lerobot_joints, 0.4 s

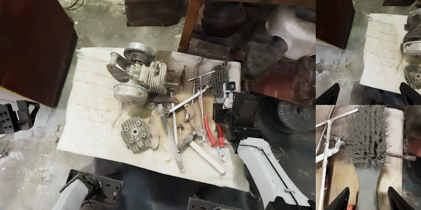R joints 6 95 49 -6 2 -10, 403 -193 54, 62 3 -79, 22 -97 13, 61. L joints 54 70 90 -83 21 34, 195 395 298, 55 13 -83, 25 -97 1, 95. Camera 146 17 751, 28 6 -96, 21 -98 0
{"right_j1.pos": 6.0, "right_j2.pos": 94.7, "right_j3.pos": 48.7, "right_j4.pos": -6.0, "right_j5.pos": 2.1, "right_j6.pos": -10.4, "right_grip.pos": 65, "left_j1.pos": 54.2, "left_j2.pos": 70.1, "left_j3.pos": 90.1, "left_j4.pos": -82.6, "left_j5.pos": 21.4, "left_j6.pos": 33.6, "left_grip.pos": 100}

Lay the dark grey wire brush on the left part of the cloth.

{"right_j1.pos": 6.1, "right_j2.pos": 98.3, "right_j3.pos": 47.5, "right_j4.pos": -1.6, "right_j5.pos": 2.8, "right_j6.pos": -9.7, "right_grip.pos": 63, "left_j1.pos": 54.2, "left_j2.pos": 70.1, "left_j3.pos": 90.1, "left_j4.pos": -82.6, "left_j5.pos": 21.4, "left_j6.pos": 33.6, "left_grip.pos": 100}
